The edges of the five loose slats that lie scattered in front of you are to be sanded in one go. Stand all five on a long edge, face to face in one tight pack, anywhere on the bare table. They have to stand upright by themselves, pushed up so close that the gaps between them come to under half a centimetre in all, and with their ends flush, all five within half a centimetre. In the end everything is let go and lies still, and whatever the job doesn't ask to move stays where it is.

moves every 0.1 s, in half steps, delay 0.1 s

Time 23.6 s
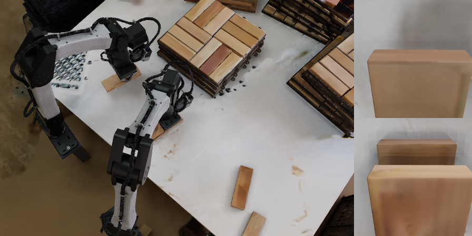C568 R489773356500600500560500420044 L450766401496600498557500418046

L516458477504486495490
L514458483505490494490
L511458491505492494490
L508458494505494494490
L508458494505496494490
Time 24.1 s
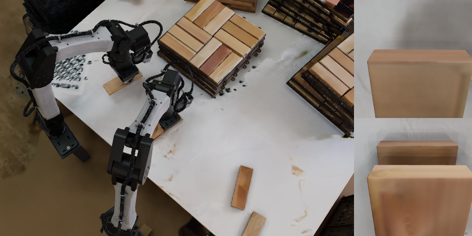C568 R489773356500600500560500420044 L451766399496600497560500420046

L508458494505496494490
L508458494505496494490
L508462496505498494490
L507476501
L503492500
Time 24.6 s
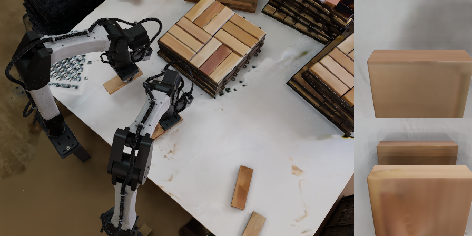C568 R489774356500600500560500420044 L452761398499600500561500421046

hold
hold
L502504501
L502504501
L502504501
L502504501
L502504501
L502504501
L502504501
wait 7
R505510504 L502500501
R511520509 L502498501
R509518508 L502496501
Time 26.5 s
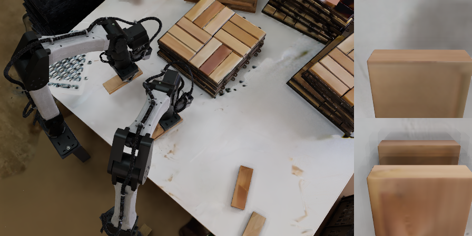C568 R489774356499600500560500420044 L452760398499600500561500421046

R509510508 L502494501
R508496506 L502492501
R506496505 L502492501
R506496505 L500492500
R506496505 L498492499
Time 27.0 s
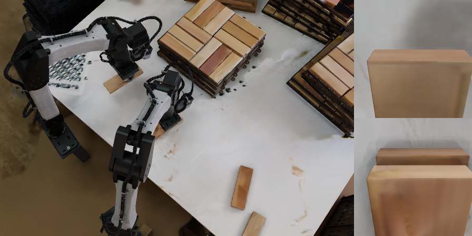C568 R489776357499600499560500420044 L452760398500600500561500421046

R505496504 L497492497
R505496504 L496492499
R505496504 L494492498
R505496504 L493492496
R505496504 L493492496
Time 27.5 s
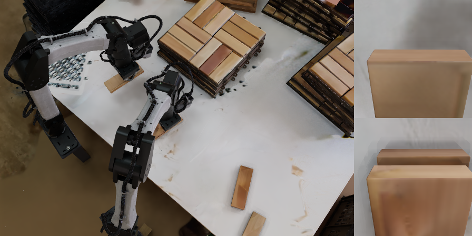C568 R489776357499600499560500420044 L453759398501600501561500421046

R503496503 L491490495
L493490496
L491492495
R502500501500500500540 L491492495
R502500501500500500540 L491494495
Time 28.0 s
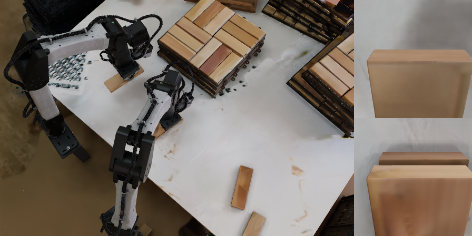C568 R490776357499600500560500420058 L453758398501600501561500421046

R500490500500500500526 L491492495
R500482497 L493494496
R498456496 L494496498
R496434492 L497498497
R505420478
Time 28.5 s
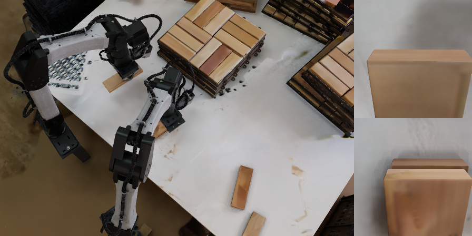C568 R491773360500600502560502420084 L452757398499600500561500421046

R511414465493496502500
R530428442493490502500 L508500494
R546438426493484502500 L514500486
R542448428494484500500 L518500481
R545456428497480500500 L526504469
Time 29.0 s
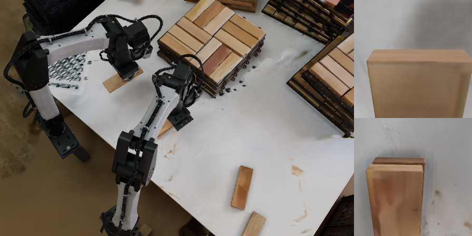C568 R500762355500600501563501422084 L453757396499600500560500420046

R542466428497476500500 L533506460
R547474422496472502500 L541508454
R535480433496478502500 L534508463499494502490
R534480435496478502500 L536508460500492500490
R534480435497474500500 L543508452500490500490
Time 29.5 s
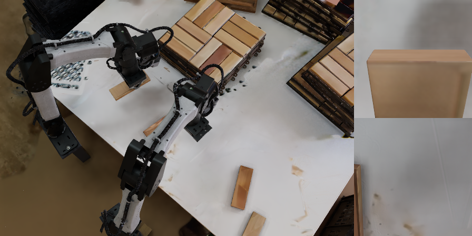C568 R513760345500600501570501429084 L460757389499600500558500419046

R544478429497472500500 L553508440500492500490
R534476437497478500500 L544508454500492500490
R536476436499478502500 L541510454499490502490
R536476436499476502500 L543510452499488502490
R544476432500472500500 L552510442500488500490
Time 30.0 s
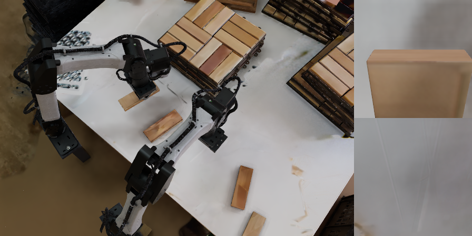C568 R523760336499600500577501436084 L469758379499600500558500418046

R532476443498478499500 L540510450500492500490
R535474446498476499500 L538510451499490502490
R537474447498474499500 L543510452499490502490
R549474442500472500500 L552512444499490502490
R540478450499480502500 L537512450499492502490
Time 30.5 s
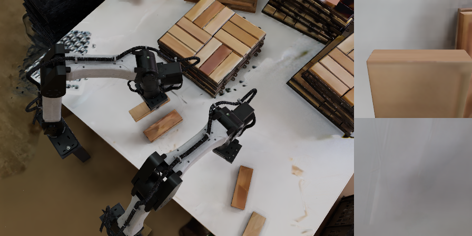C568 R535758325500600501585500447084 L480759368500600500558500419046

R539486447496478502500 L527518455499492502490
R538498448493476505500 L522522464499490504490
R545504444492472506500 L531526463499490502490
R534506450494478508500 L526526469499492502490
R530504452495480506500 L515528476499494502490
